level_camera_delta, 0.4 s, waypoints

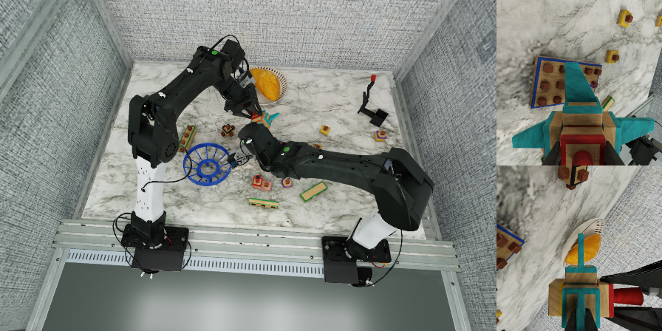R 33 700 479, -13 53 84, -54 -75 39, 5. L 24 692 543, 61 79 -11, 78 -62 -9, 31. Camera 865, 0 89 46, 100 0 0

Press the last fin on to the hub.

R513502509502506498495 L498497475489502501469
